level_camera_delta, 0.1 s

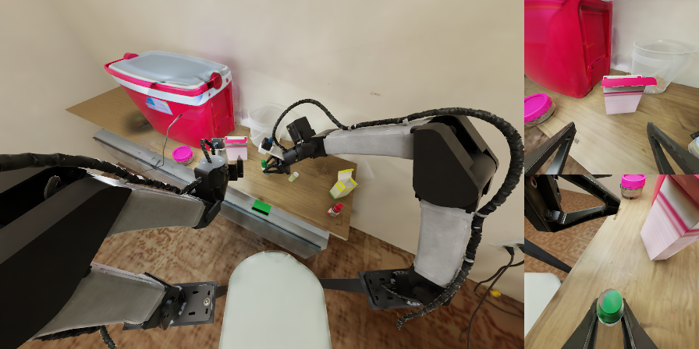R 27 455 359, -78 63 0, 3 5 100, 28. L -122 403 361, -1 27 96, 100 2 1, 93. Camera 511, 2 81 58, 100 -3 0

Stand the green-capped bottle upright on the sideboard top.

R481473511507508525496 L500500500500500500499
